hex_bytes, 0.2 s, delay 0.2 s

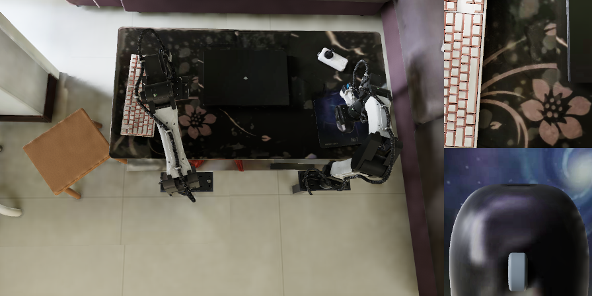R 549 1211 392, 1 100 -1, 98 0 18, 64. L -132 987 425, 0 87 48, 100 0 0, 94. Camera 1299, 4 98 22, 100 -4 0

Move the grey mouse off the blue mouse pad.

8056E17FE7FE8037EA5DE800800800800800800000
